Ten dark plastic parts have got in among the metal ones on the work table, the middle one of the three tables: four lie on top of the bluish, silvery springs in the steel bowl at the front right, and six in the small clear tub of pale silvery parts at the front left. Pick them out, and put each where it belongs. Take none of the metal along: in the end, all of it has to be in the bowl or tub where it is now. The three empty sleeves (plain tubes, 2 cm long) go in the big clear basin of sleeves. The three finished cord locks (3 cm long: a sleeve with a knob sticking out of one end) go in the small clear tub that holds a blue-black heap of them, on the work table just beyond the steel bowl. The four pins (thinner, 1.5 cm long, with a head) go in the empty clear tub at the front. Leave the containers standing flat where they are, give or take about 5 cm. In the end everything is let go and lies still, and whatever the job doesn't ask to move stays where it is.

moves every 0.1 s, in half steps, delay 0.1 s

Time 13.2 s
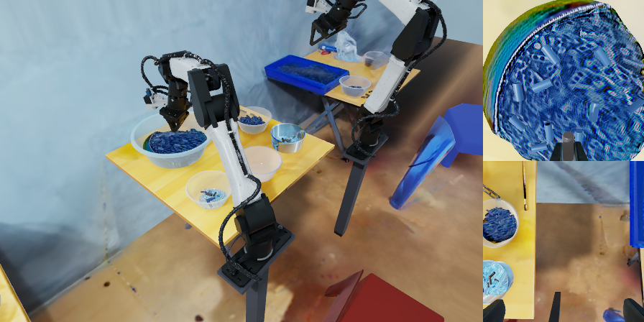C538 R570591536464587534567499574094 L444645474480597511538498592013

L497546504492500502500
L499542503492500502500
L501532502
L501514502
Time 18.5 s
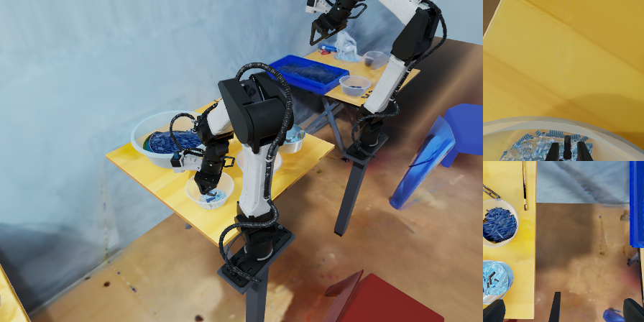C538 R570591536464587534567499574094 L471667422473596505520500598015

L503508496
L503508496
L503508496
L504508495
L503508496
L503508496
L503508496
L503508496
L504508495
L504508495
L503508496
L504508495
L503508496
L503508496495500496486
L504508495497500495486
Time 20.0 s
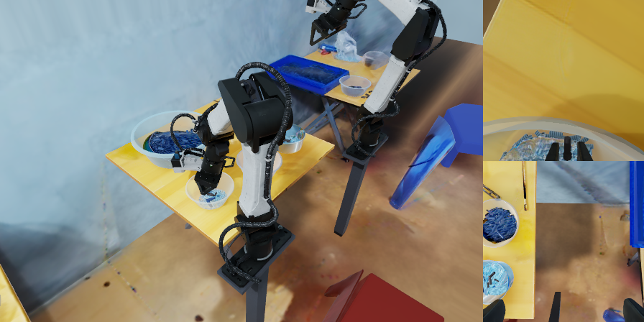C538 R570591536464587534567499574094 L471668422473596505520501598014

L506508494497500495500
L506508494497500495500
L506508494497500495500
L506498494497500495496
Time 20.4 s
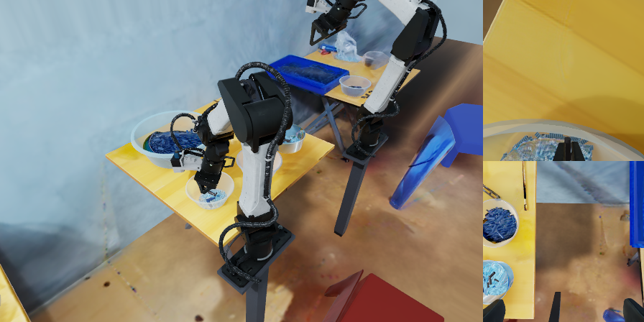C538 R570591536464587534567499574094 L471667422472596505520501598005

L506486494497500495496
L505468497
L503450498
L504432500
L502420503
L501426502
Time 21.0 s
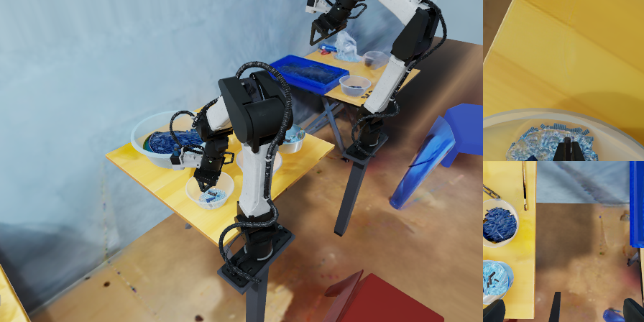C538 R570591536464587534567499574094 L471664422474596502520504598005

L504440500
L504458495
L505466497
L502466503
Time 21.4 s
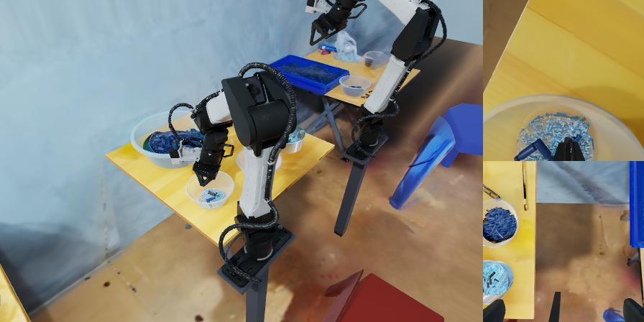C538 R570591536464587534567499574094 L471659421474596501520504598005

L499466507507500501496
L499466510509500500496
L499466510509500500496
L498472508507500501496
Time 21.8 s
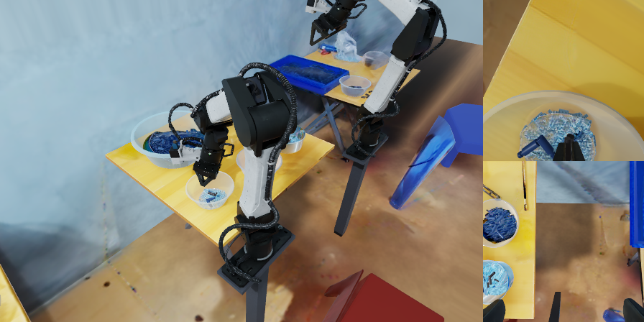C538 R570591536464587534567499574094 L472658421474597501520504598005

L501484502
L502496499
hold
hold
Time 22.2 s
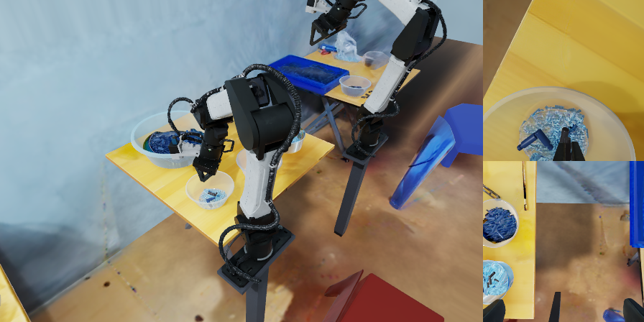C538 R570591536464587534567499574094 L472655422474597503520502598005

hold
hold
L509488509
L522476515
L553460533499514498496
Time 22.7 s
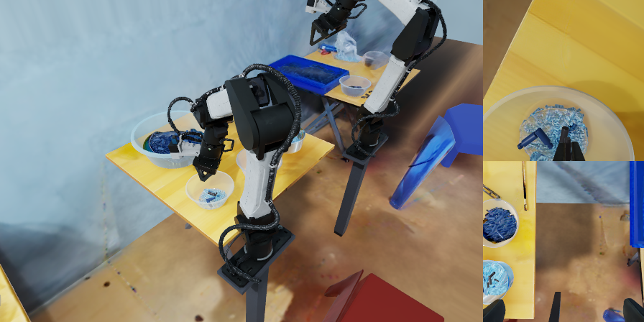C538 R570591536464587534567499574094 L472654422475597504520502598005

L580450545495528496496
L606456555491554491496
L620470559486570487496
L628510557482584485496
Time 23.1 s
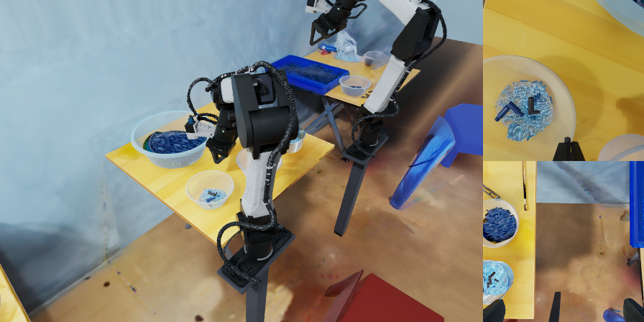C538 R570591536464587534567499574094 L485645433477597511539499592005

L630544556481592486496
L610584546482578489496
L591606548491562491496
L557610541499538494496
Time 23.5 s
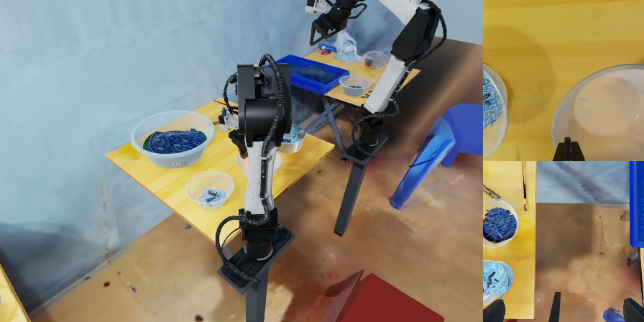C538 R570591536464587534567499574094 L504649441488599509573503568005

L536610528501522497496
L519590517503512498496
L511570516504508500496
L509548511504506500496
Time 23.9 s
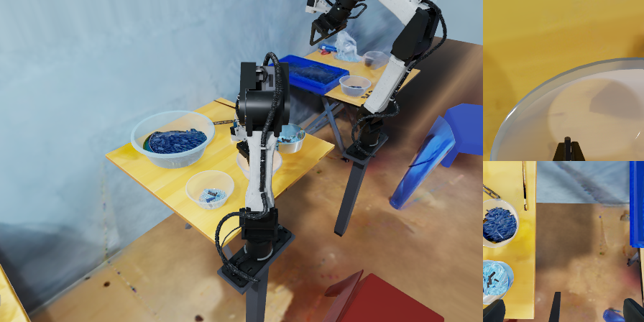C538 R570591536464587534567499574094 L509662444491599509580502560005

L508536507502506499496
L506532499500506500514
L506530494497506499512
L507532492496506500509
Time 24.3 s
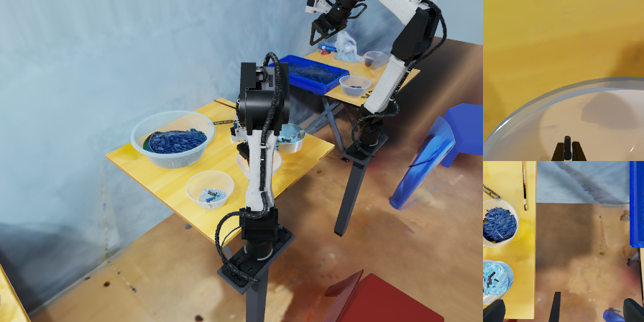C538 R570591536464587534567499574094 L509664446491599513580500560012

L506530490496506500500
L506526490496504500500
L504516495
L503504501
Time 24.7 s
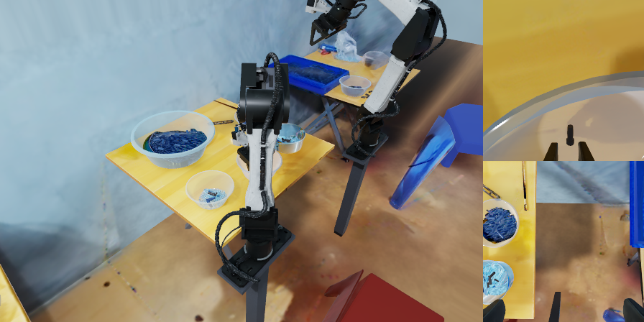C538 R570591536464587534567499574094 L510667445491599511581501559016

hold
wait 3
L495480496
L491458491
L477412483500490500500
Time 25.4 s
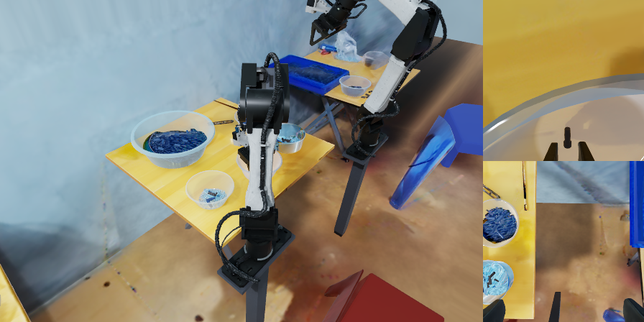C538 R570591536464587534567499574094 L510667445491599511581501558016

L461364476502478499500
L431334463508458498500
L404334439506442499500
L380402400498432497500
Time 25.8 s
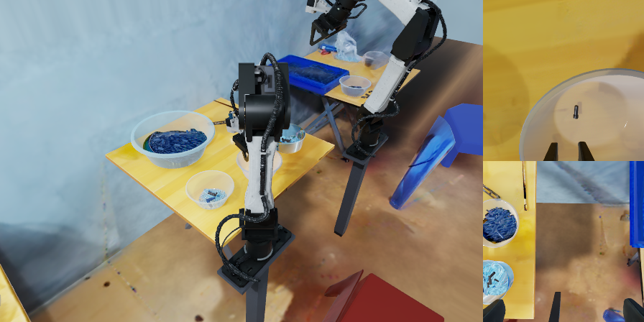C538 R570591536464587534567499574094 L507654445491599514578499563016

L369462381495430496500
L381534385495442496500
L399582396495454496500
L431594438501476497500
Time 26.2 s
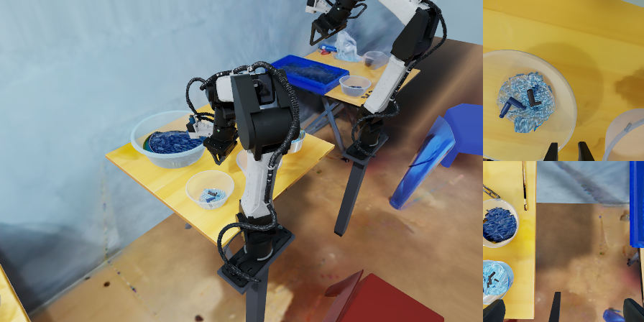C538 R570591536464587534567499574094 L483648427488599507547499588016

L447582479511492503500
L462558510515500506500
L471546518513502507500
L478520522512502505500
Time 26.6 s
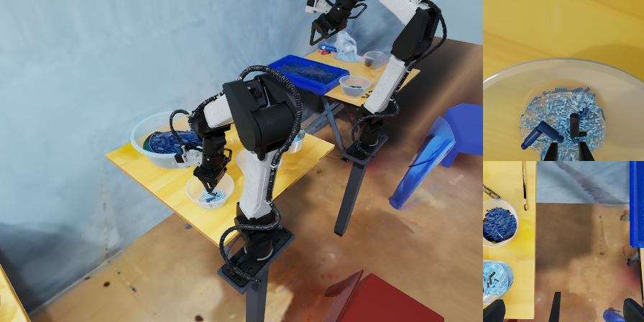C538 R570591536464587534567499574094 L478662418490599504540500591016

L482504517510500506500
L484496513509498504500
L488496507505498502500
L489496501
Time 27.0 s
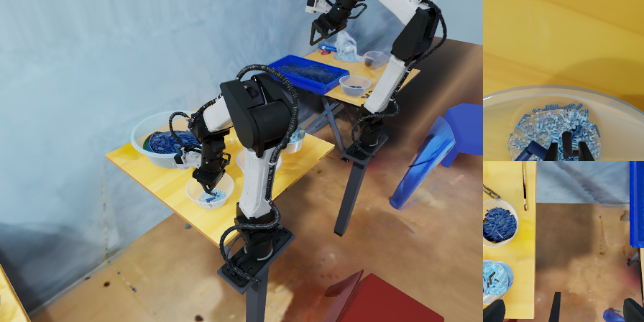C538 R570591536464587534567499574094 L476664421488599508542498591016

L491496500
L493496499
L497496502
L497496502
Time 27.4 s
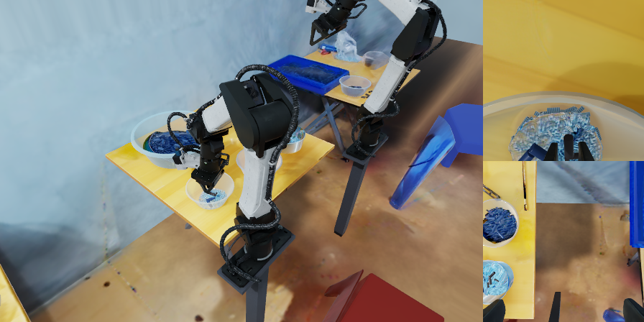C538 R570591536464587534567499574094 L475664421488599508541497591016

L498496501
L498496501
hold
L499496503
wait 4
L503488505501496502500
L508480507501492502500
L508488507501492502500
L506498510503492501500
L505502504500492500500
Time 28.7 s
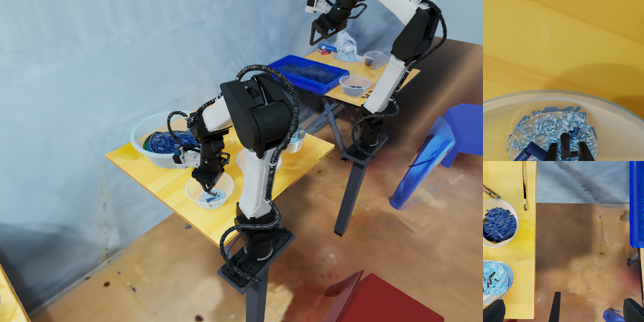C538 R570591536464587534567499574094 L476664421488599510539496592016

L504502503
L504502500
L504502500
L504502500
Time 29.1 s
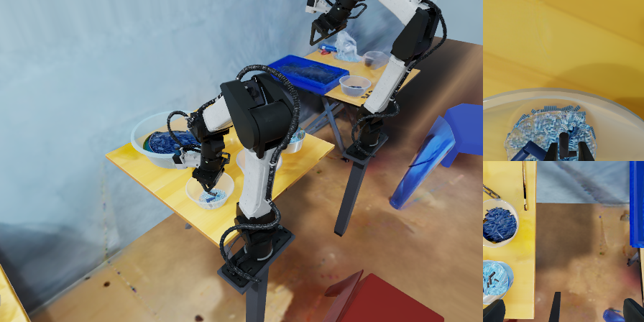C538 R570591536464587534567499574094 L476664421488599510537495593016

L504502500
hold
hold
hold
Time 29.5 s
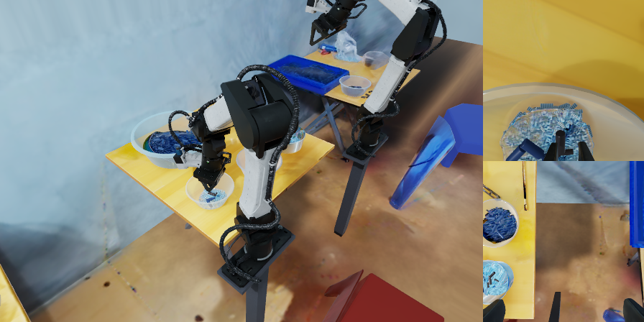C538 R570591536464587534567499574094 L476664422488599510536495593016

L497502499
L496502500
hold
hold
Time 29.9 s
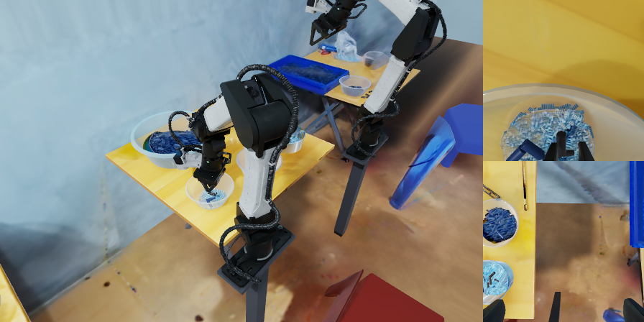C538 R570591536464587534567499574094 L476664422488599509536496593016

L497498502
L497498502
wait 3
L503506496497502499500
L503514494495502498500
L504520491493502495500
L506522490490502494500
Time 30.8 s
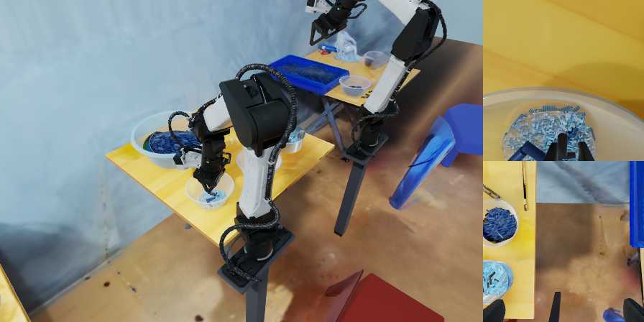C538 R570591536464587534567499574094 L476665421488599507536497593016

L508522489491502496500
L507518492493502495500
L504512495
L503508496
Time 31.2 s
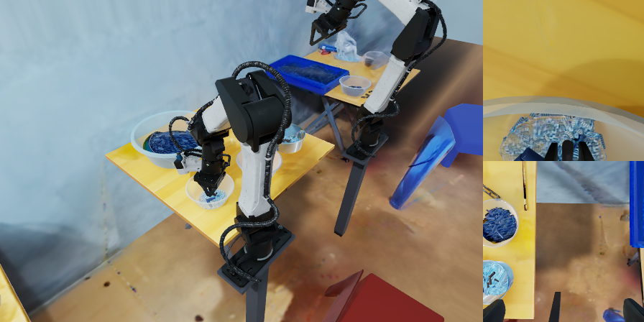C538 R570591536464587534567499574094 L477668420491599503536500593016

L504508495
L504508495
L504508495
L504508495
L504508495
L504508495
L504508495
L505508493
L505508493
L505508493
L505508493
L505508493496500497484
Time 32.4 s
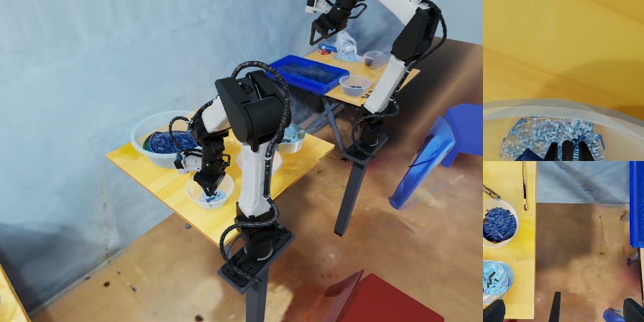C538 R570591536464587534567499574094 L477668420491600503536500593016

L505508493496500497484
L507508492496500497493
L505508493496500497493
L505508493498500497493
